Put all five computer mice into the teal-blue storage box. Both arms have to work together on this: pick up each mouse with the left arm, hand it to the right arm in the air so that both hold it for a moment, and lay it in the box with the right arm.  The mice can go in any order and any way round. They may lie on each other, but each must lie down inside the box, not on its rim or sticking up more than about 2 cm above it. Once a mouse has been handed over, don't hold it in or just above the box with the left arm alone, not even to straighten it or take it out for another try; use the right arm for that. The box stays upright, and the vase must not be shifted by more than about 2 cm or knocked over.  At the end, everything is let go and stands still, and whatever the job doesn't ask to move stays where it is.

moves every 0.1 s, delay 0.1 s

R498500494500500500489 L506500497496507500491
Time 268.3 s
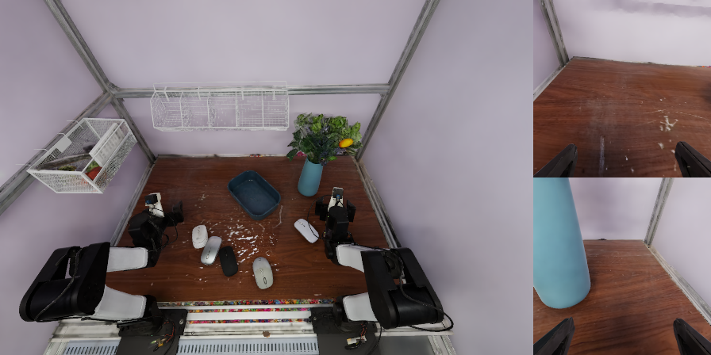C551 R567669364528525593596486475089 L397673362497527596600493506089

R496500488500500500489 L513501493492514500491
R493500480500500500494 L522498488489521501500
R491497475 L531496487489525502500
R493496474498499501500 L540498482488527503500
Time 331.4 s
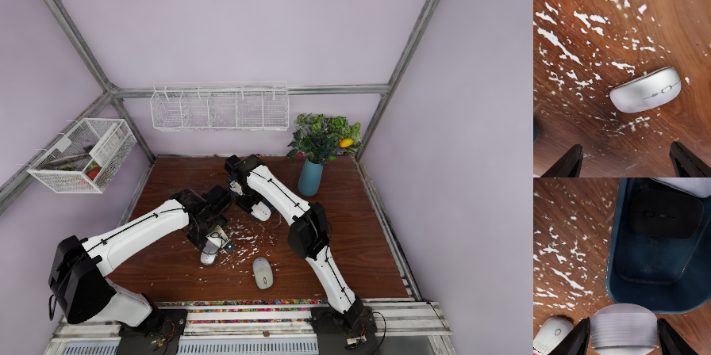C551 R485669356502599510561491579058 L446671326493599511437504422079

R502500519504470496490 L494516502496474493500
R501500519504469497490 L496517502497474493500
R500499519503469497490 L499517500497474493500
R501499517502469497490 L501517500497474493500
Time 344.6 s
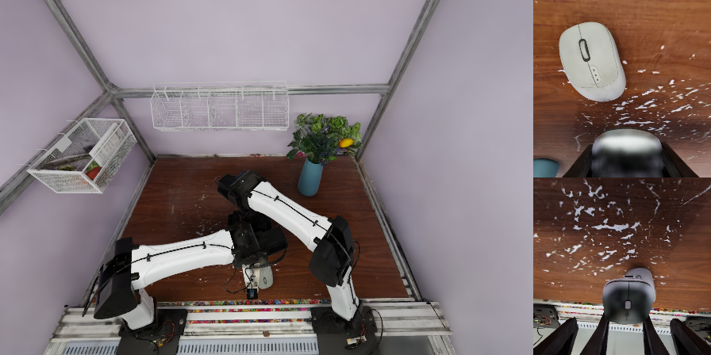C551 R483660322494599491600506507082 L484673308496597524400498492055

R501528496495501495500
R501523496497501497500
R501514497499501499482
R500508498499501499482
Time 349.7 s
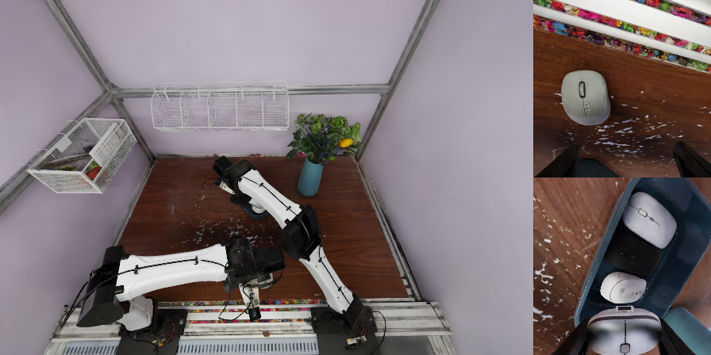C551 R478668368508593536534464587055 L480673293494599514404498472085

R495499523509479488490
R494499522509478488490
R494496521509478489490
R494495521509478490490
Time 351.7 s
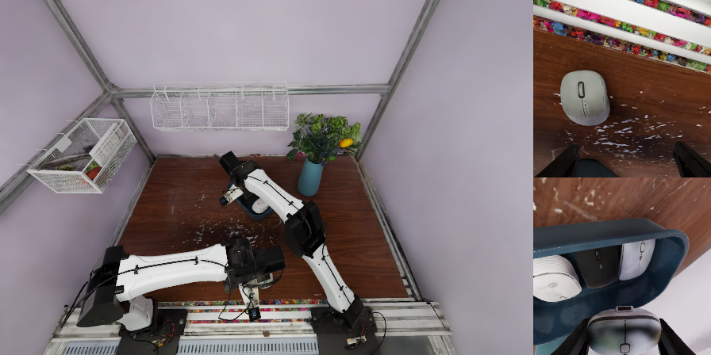C551 R475670382499588547434464566055 L480673293494599513404498472085

R497501503501497500490
R496498504502497501490
R496497505502498501490
R497497505
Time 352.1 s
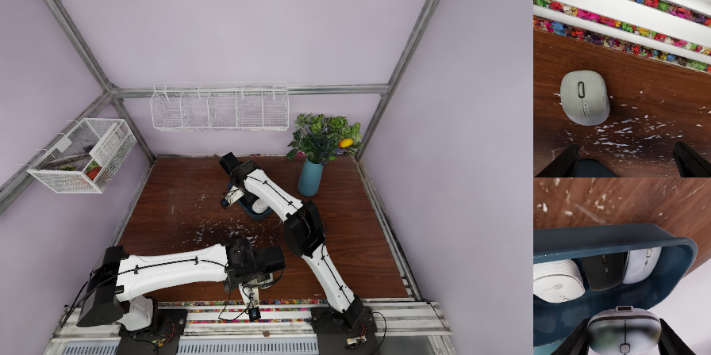C551 R475672381499589546432466565055 L480673293494599513404498472085

R498497504
R498498504
R499498503
R499499502
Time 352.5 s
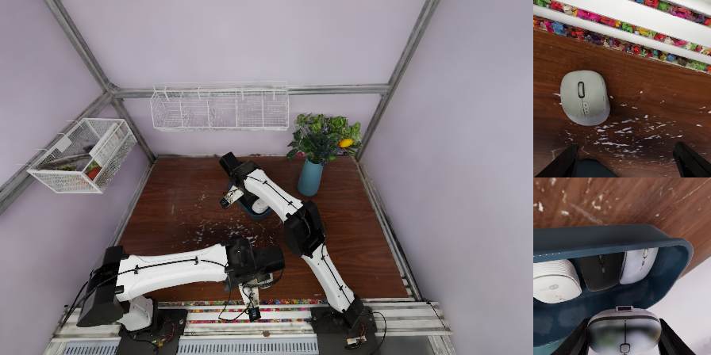C551 R475671382498589546431465563055 L480673293494599513404498472085

hold
hold
hold
hold
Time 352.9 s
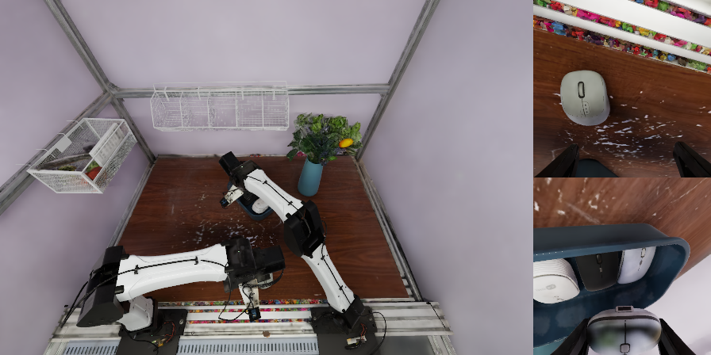C551 R474671382498588547431464563055 L480673293494599513404498472085

hold
R497509504500501501490
R494518507499502503490
R491528511499503504490
R489533513499503505490
R489529512499504506490
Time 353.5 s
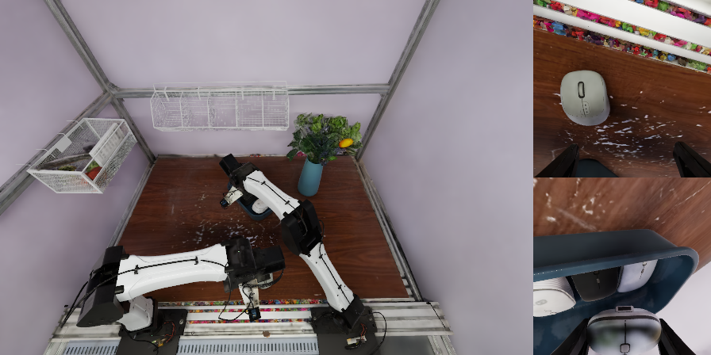C551 R473675384497589546432464564055 L480673293494599513404498472085

R489522511500504507490
R491513509501503506490
R492507507501502505490
R494503505501502504490
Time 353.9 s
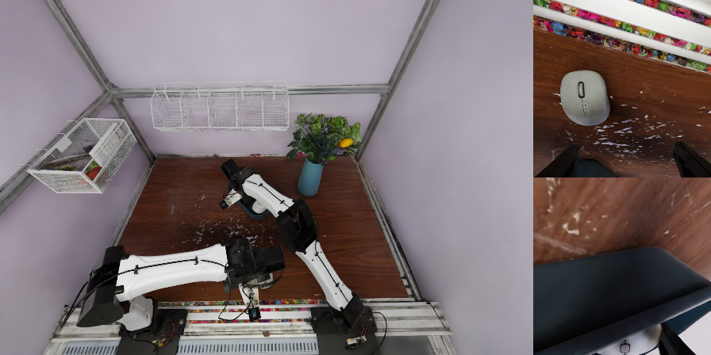C551 R471686387496589545434464566055 L480673293494599513404498472085

R495503503501502503490
R497502502500502502514
R498501501500501502508
R499501500500501501506
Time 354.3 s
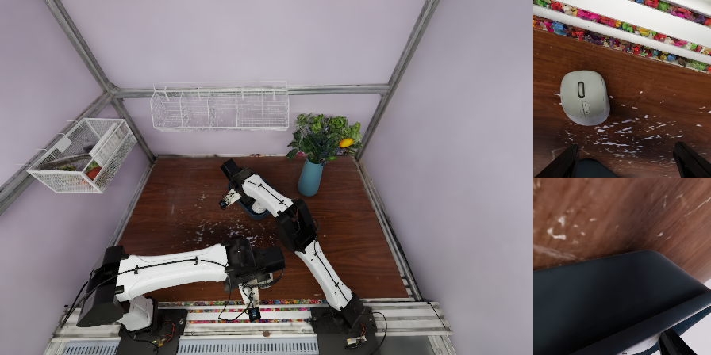C551 R470686388493588546436461566061 L480673293494599513404498472085

R501504497
R501505497
R501505497
R501505497
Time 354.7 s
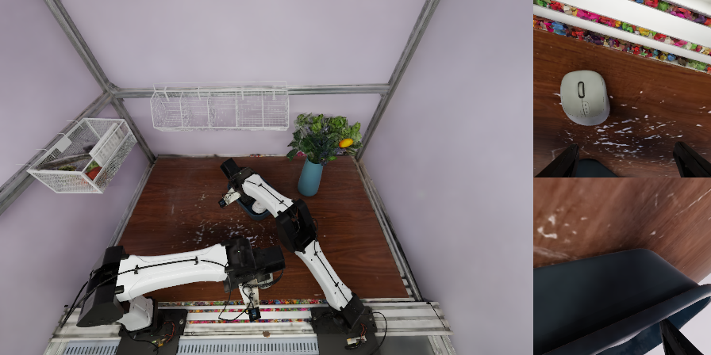C551 R469686389493588547436460565064 L480673293494599513404498472085

R504494494
R506484490
R511470485498502500500
R514456481
